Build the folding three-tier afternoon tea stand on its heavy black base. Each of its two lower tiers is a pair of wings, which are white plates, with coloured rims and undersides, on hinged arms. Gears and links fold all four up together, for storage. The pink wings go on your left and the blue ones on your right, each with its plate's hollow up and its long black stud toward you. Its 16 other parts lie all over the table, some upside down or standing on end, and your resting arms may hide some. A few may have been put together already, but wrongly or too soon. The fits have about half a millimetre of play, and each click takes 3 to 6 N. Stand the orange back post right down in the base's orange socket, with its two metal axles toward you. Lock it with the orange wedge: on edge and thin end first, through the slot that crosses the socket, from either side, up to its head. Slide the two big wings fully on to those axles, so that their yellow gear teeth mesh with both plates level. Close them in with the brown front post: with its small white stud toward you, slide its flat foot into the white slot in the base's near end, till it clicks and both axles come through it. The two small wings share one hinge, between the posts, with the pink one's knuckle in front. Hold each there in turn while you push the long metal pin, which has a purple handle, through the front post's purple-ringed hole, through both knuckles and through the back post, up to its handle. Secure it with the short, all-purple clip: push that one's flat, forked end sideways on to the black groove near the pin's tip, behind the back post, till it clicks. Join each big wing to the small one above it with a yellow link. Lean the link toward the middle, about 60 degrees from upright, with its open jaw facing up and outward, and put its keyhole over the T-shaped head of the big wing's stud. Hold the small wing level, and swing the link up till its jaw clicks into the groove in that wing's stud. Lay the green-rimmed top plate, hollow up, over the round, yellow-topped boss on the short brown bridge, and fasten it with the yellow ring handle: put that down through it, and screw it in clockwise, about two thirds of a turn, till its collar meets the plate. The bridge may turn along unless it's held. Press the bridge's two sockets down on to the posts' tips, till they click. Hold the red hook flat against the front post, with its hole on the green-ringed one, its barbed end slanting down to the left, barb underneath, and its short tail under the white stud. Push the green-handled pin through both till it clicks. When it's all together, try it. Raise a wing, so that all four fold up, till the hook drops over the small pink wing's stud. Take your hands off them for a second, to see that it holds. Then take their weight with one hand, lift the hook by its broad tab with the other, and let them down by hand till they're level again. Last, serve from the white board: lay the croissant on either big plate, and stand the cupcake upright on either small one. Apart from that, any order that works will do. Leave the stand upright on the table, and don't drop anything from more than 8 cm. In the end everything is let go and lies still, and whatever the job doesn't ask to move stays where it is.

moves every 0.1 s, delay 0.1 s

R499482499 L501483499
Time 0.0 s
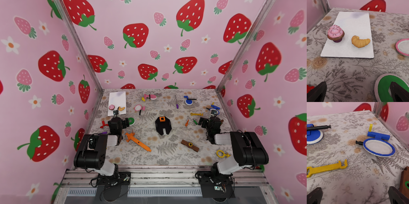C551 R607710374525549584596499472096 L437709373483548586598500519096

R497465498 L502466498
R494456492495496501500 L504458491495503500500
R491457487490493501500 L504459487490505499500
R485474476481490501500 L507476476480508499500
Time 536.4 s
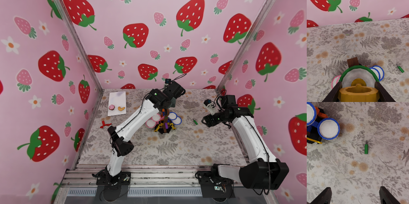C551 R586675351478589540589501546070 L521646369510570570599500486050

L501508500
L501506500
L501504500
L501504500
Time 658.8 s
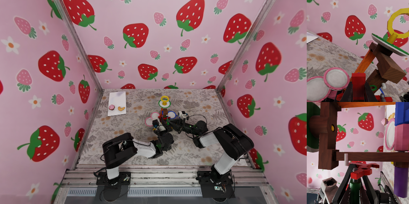C551 R525677349405489529488599498012 L514676354487501599588455512017

R489504494500490499490 L499496501
R491504493500491499490 L500496500
R492503493500492499490 L502496499
R492503492500492499490 L502496499
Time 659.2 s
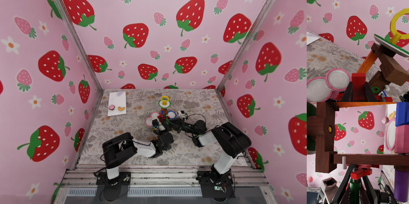C551 R524677350405488528487599498012 L513676355486501599589456513017

R492503492500492499490 L502496500
R493504492500492499490 L502496500
R493503493500492499490 L502496500
R492504492500492499490 L502496500
R492503492500492499490 L502496499
R493503492500492499490 L502496499
R493504492500492499490 L502496500
R493504492500492499490 L502496500
R492503492500492499490 L502496499
R491504491500491499490 L502496499
R490505490500490499490 L502496500
R489505489500489499490 L502496500
R489505488499488499490 L503496499
R490505488499488498490 L503496499
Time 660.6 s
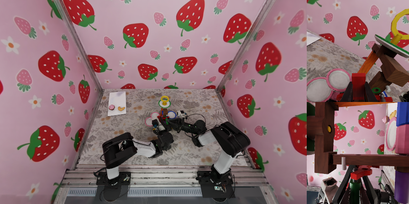C551 R524677350404488527487599498012 L512676355485501599589456514017

R490505488499489498490 L504495499
R490505488499489498490 L504495500
R491505488499489498490 L504496500
R491505488499489498490 L505496499
R491505488499490498490 L505496500
R491505488499490498490 L505496500
R491505488499490498490 L505496500
R491505488499490498490 L505495500
R491505488500490498490 L505495500
R491505488500490498490 L505495499
R491505488500490498490 L505495500
R491505488500490498490 L505495500
R490506487499489498490 L505495500
R490506486499488499490 L505495500
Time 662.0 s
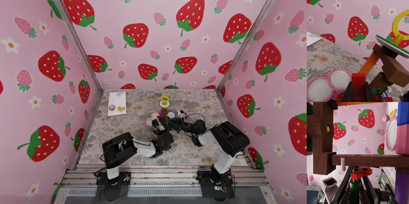C551 R523677350404488526487599498012 L512676355484501599589456515017

R490506486499488499490 L505495500
R490506486499488498490 L505495500
R490506486499489498490 L505495500
R490506486499489498490 L505495500
R490506486499489498490 L505495500501502498490
R491506486499489498490 L506495500501502498490
R491506486499489498490 L506495500501502498490
R490506485499489498490 L505495500501502498490
R490506486499489498490 L505495500501502498490
R490506486499489498490 L506495500501502498490
R490506486499489498490 L506495500501502498490
R491506486499489498490 L506495500501502498490
R491506486499489498490 L506495500501502498490
R490506487499488498490 L505495500501502498490
R489506488499488498490 L506495500501502498490
R489506488499488498490 L506495500501502498490
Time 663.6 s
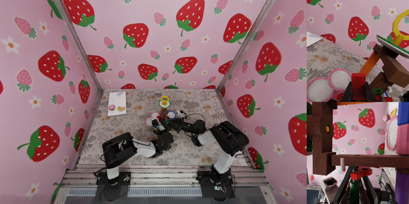C551 R523677350404487525486599497012 L512676355484501599589456515017

R490506488499488498490 L506495500501503498490
R491506488499489498490 L507495500501503498490
R491506488499489498490 L507495500501503499490
R491506488499489498490 L508495499501503499490
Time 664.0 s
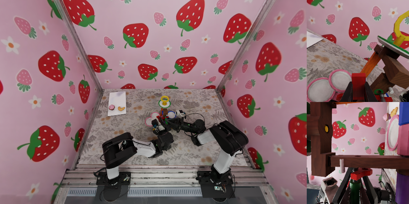C551 R523677350404487524486599497012 L511676355483501598588456516017

R491506488499489498490 L507495500501503498490
R491506489499490498490 L508495500501503498490
R492506491499490498490 L508495500501504498490
R491506494499490498490 L508495500501504498490
R491507496499490498490 L508495500501504498490
R491506498499491498490 L508495499501504498490
R492506499499492498490 L509495499501504498490
R493506498498493498490 L510495498501504498490
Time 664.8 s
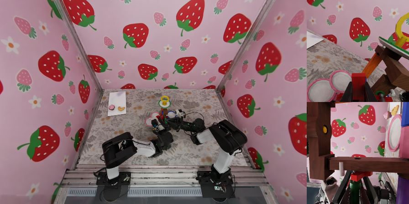C551 R522677351403487521486599498012 L511676355482501598588456517017

R493507498498493499490 L510495498501504498490
R494506498498494499490 L510495498501505498490
R494507498498494499490 L511495498501505498490
R494507497498495498490 L511495498501505498490
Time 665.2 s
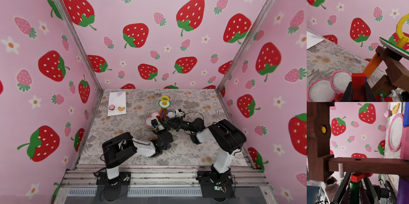C551 R521677351403487519486599498012 L510676355481501598588456517017

R494507497498495498490 L511495498501505498490
R494507498498495498490 L511495498501505498490
R494507498498495498490 L511495498501505498490
R494507497498495498490 L511495498501505498490
R495507497498495498490 L511495498501505498490
R494507497498495498490 L511495498501505498490
R494507497498495498490 L511495498501505498490
R494506497498495498490 L511495498501505498490
R494506495499494498490 L511495498501505498490
R495505492499494498490 L511495498501505498490
R494505489499493498490 L511495498501505498490
R494505486499493498490 L511495498501505498490
R494504485499493499490 L511495498501505498490
R496505482499494498490 L511495498501505498490
R496506480498494498490 L510495498501505498490
R496507480498494498490 L510495499501505498490
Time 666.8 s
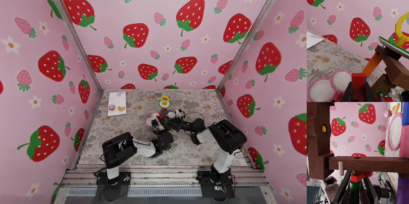C551 R522677350403487520486599497012 L511676355482501598588456517017

R494507482498493498490 L508495500501504498490
R493507484499492498490 L506495501501503498490
R492506484499492498490 L505495501501503498490
R492506484499492498490 L505495501501503498490
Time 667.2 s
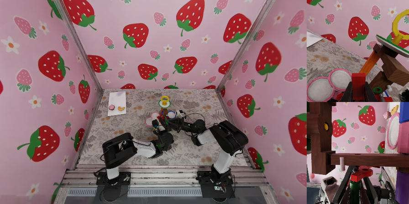C551 R523677350403487522486599497012 L512676354484501599589456515017

R492506484499492498490 L505495501501503498490
R492506484499491498490 L505495501501503498490
R492506484499491498490 L505495501501503498490
R492506484499491498490 L505495501501503498490
R492506484499491498490 L505495501501503498490
R492506484499491498490 L505495501501503498490
R492506484499491498490 L505495501501503498490
R492506484499491498490 L505495501501503498490
R492506484499491498490 L505495501501503498490
R493505483499491498490 L505495501502503498490
R494504482500492498490 L505495501502502498490
R494504482500492498490 L505495501501502498490
R494505483500491498490 L505496502501502498490
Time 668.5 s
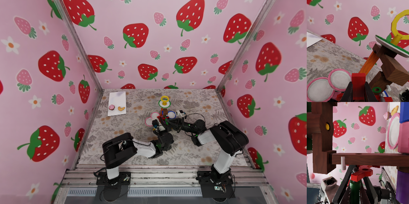C551 R523677349404487523486599497012 L512676354484501599589457515017

R493505484499491498490 L504497502501502498490
R492505484499491498490 L504497502501502498490
R492505484499491498490 L504496502501502498490
R492505484499491498490 L504497502501502498490
R492505484499491498490 L504497502501502498490
R492505484499491498490 L504497502501502498490
R492506484500491498490 L504497502501502498490
R492505484500491498490 L504497502501502498490
R492506484499491498490 L504497502501502498490
R492505484500491498490 L504497502501502498490
R492506484499491498490 L504497502501502498490
R493505484500491498490 L504497502501502498490
R494504484500492498490 L504497502501502498490
R494504484500492498490 L504497502501502498490
R494504484500492498490 L504497503501502498490
R493504485500491498490 L503497502
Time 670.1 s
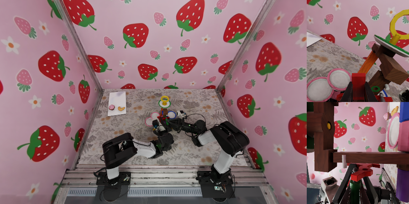C551 R524677349404487524486599497012 L512676354484501599589456514017

R493504485500491498490 L504497502
R493504485500491498490 L504497502
R493504485500491498490 L503497502
R493504485500491498490 L503497502
R493504485500491498490 L504497502
R493504485500491498490 L504497502
R493504485500491498490 L504497502
R493504485500491498490 L504497502
R493504485500491498490 L504497502
R493504485500491498490 L504497502
R491506486500491498490 L504497502
R489508486500491499490 L504497502
R488509487500491499490 L503497502
R488509487500491499490 L503497502
R489509487500491499490 L504497502
R489508487500491498490 L504497502
R489508487500491498490 L504497502
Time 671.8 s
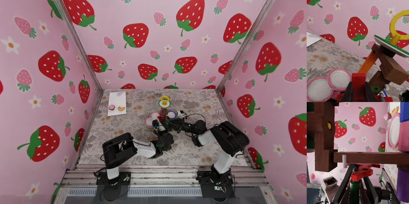C551 R523677349404486524485599498012 L512676354484501599589456514017

R489509487500491498490 L503497502
R489509487500491498490 L504497502
R489508487500491498490 L504497502
R489509487500491498490 L504497502
R489508487500491498490 L504497502
R489509487500491498490 L504497502
R489509487500491498490 L504497502
R489509487500491498490 L504497502
R489509487500491498490 L503497502
R488510486500491498490 L503497502
R486512486500491498490 L504497502
R486512486500491498490 L504497502
R487512485500490497490 L504497502
R487512485500490497490 L504497502
R487512484499490497490 L504497502
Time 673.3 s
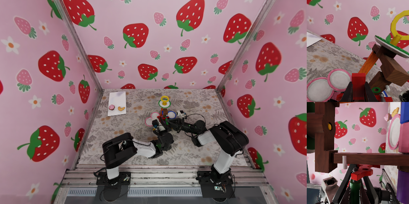C551 R523677349404486525485599498012 L512676354484501599589456515017

R487512484499490497490 L504497502
R487512485499490497490 L504497502
R487512484499490497490 L504497502
R487512484499490497490 L504497502
R487512484499490497490 L504497501
R487512484500490497490 L504497501
R487512484500490497490 L504497501
R487512484500490497490 L504497501
R488512484499490497490 L505497501501502498490
R500500500500500500490 L504497501
L505497501501502498490
L504497501
L504497501
R498501499 L504498501
R498501499 L504498501
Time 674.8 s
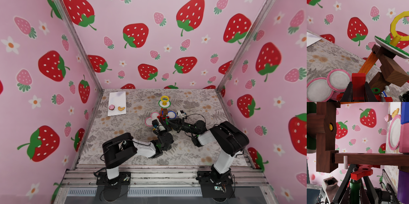C551 R523676349404486525485599498012 L512675355484501599588456514017

R497502498 L504498501
R496504497499498499490 L504498501
R495505496499497499490 L504498501
R494507495499496499490 L504498501
R494507496499496499490 L504498501
R494507496499496499490 L504498501
R494507495499496499490 L504498501
R494507495499496499490 L504498501
R494507496499496499490 L504498501
R494507495499496499490 L504498501
R494507496499496499490 L504498501
R494507496499496499490 L504498501
R494507496499496499490 L504498501
R494507495499496499490 L504498501
R494507495499496499490 L504498501
R494507495499496499490 L504498501
R494507495499496499490 L504498501
R493508495499496498490 L504498501
R492509495498495498490 L504498501
R492510496498495498490 L504498501
R491510496498495498490 L504498501
R491511496498494498490 L504498501
R490511496498494498490 L504498501
R491511496498494498490 L504498501
R491511495498494498490 L505498500
R491511495498494498490 L505498500
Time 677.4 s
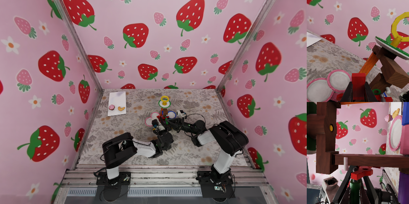C551 R523676350404485525485599499012 L512675355484501599588455515017

R492511495498494498490 L505498500
R492511496498495498490 L505498500
R492511498498495498490 L505498500
R492511500498495498490 L505498500
R492511502498495498490 L505498500
R492511504497495498490 L506498499
R493511505497495498490 L507498498501503499490
R494511504497496498490 L508498498501503499490
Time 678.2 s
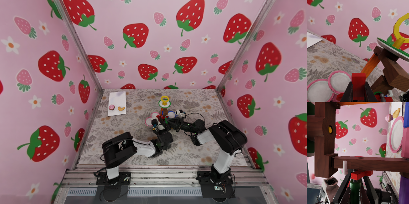C551 R522676351404485524484599499012 L511675356483501598588456516017

R495511503497496498490 L509498497501504499490
R495511502498497498490 L509498496501504499490
R495511502498497498490 L509498496501504498490
R496511502497497498490 L509498496501504498490
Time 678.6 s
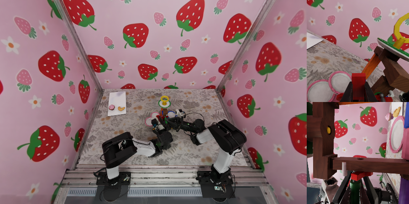C551 R522676351404485523485599499012 L511675356482501598588456516017

R496511502498497498490 L509498496501504498490
R496511502498497498490 L509498496501504498490
R495511502498497498490 L509498496501504498490
R496511502497497498490 L509498496501504498490
R496511502497498498490 L509498496501504498490
R496511502498498498490 L509498496501504498490
R496511502498498498490 L509498496501504498490
R496511502498498498490 L509498496501504498490
R496509501498498498490 L507499497501503499490
R496508500498498498490 L504499498500502499490
R496506498499497498490 L501500500500500500490
R495505496499497498490 L498500502
R496505495499497497490 L497501501
R497504495500497495490 L496501501
R498503493500497494490 L496501500
R499503492500497493490 L496502500
R499503491501497493490 L494503499
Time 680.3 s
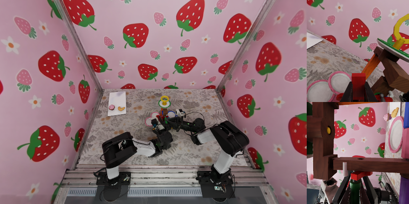C551 R522676351404488524487599498012 L511675356483500598588456516017

R498504489501496493490 L491505498
R498504488501495493490 L488506498
R497505487501495493490 L485508498499498503490
R498504487501495493490 L482509497499497503490
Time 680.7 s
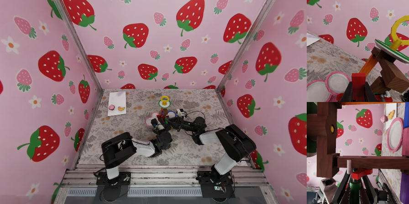C551 R523675350403493525492600499012 L511674356486500599588454513017

R500504488500495492490 L479509497499496504490
R502503489500495492490 L477509496498496504490
R503502490501496492490 L475509497498495505490
R507499495502497491490 L475511495497495506490
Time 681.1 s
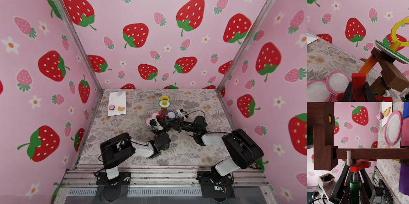C551 R523675347403499522499600499012 L510674355488499599587452510017

R511498499502499491490 L475513493497494506490
R510496504502501493490 L477515494497494507490
R513491512504504495490 L476519493496493509490
R515484519507507496490 L474526492494492512490
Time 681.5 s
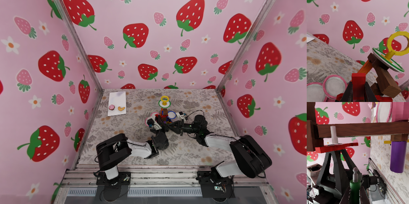C551 R523678341401510513509599494012 L509670354490497599584446506017

R516477523510508497490 L473528491493491514490
R516473525512509497490 L473527491493491514490
R516474525512508497490 L473528492493491514490
R516476524511508497490 L472528492493491514490
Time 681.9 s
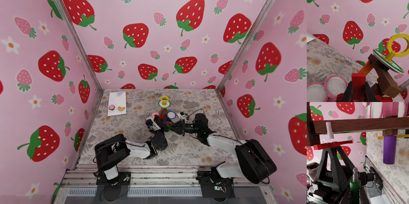C551 R526678340402515512515599493012 L508670354491496600583445506017

R515477524510508498490 L473528492493490514490
R512478523510508499490 L475528493493490514490
R510478523511508500490 L477529494493490515490
R509477524511509501490 L477530494493490515490
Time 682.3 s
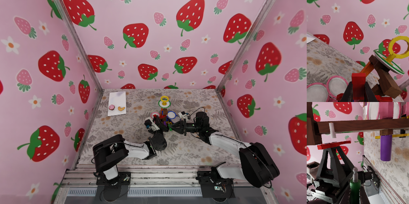C551 R528678340403519511519598493012 L507669353491496599583444506017

R508475525512509502490 L477530494493490515490
R508474525512509502490 L477530494493491515490
R508474526512509502490 L479526495494491514490
R507477523511508502490 L484519496495492511490
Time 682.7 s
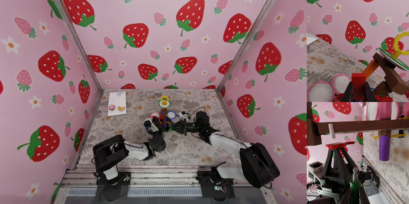C551 R528677341403520513519598494012 L504673352490498599585448508017

R504485516508506501490 L489511498497493507490
R502493508505504501490 L493508499498495505490
R501497504503502500490 L496506499498497503490
R500498502 L498504499
